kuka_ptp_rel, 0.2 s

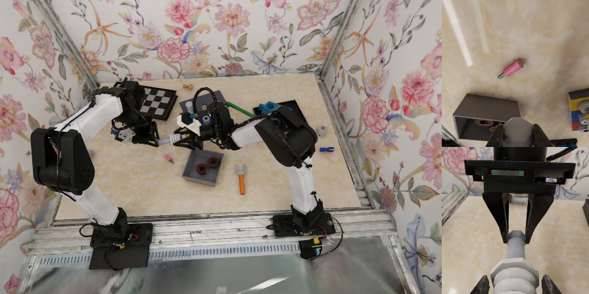R joints 40 117 61 38 -50 -15, 301 113 138, -1 98 -20, 100 1 1, 46. L joints -11 98 77 -66 16 -101, 302 193 124, 0 -28 -96, 100 -2 1, 27. Camera -183 -39 834, 53 0 -85, -5 -100 -3

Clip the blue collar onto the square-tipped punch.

R: PTP_REL {A1 -2.85, A2 -5.53, A3 -6.66, A4 -0.14, A5 0.79, A6 0.40}
R: GRIP(46.8)
L: PTP_REL {A1 0.07, A2 0.00, A3 -0.05, A4 0.03, A5 -0.02, A6 0.07}
L: GRIP(0.0)
